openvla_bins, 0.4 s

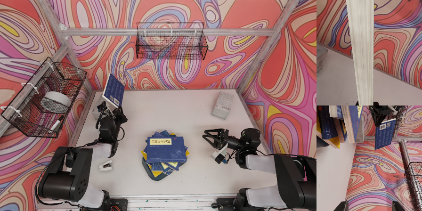R 237 144 708, -92 -27 28, -4 -64 -76, 44. L -215 17 790, 2 -71 71, 87 -34 -36, 10. Camera 798, 0 -64 -77

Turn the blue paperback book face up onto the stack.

128 129 129 127 127 127 122 140 137 111 135 106 182 1
